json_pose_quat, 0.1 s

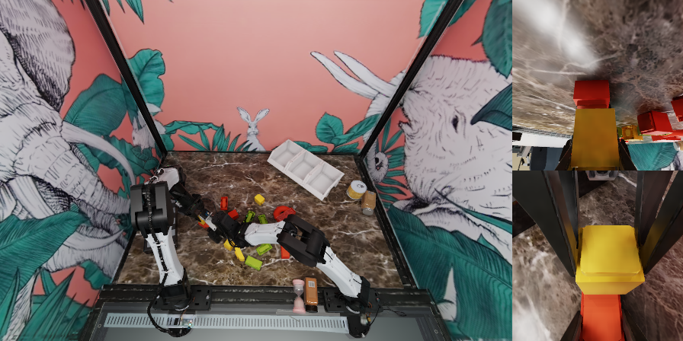R 276 251 16, 41 68 -60, 86 -51 1, 31. L 298 284 65, -28 -49 -82, 86 -50 0, 31. Camera -113 53 894, 63 0 -77, 1 -100 1
{"right": {"position": [0.276, 0.251, 0.016], "rotation": [0.218, -0.777, -0.445, -0.388], "gripper": 0.031}, "left": {"position": [0.298, 0.284, 0.065], "rotation": [0.148, 0.828, 0.476, -0.257], "gripper": 0.031}}

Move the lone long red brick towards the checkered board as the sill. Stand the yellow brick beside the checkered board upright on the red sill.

{"right": {"gripper": 0.000}, "left": {"position": [0.295, 0.283, 0.066], "rotation": [0.149, 0.820, 0.479, -0.275], "gripper": 0.000}}
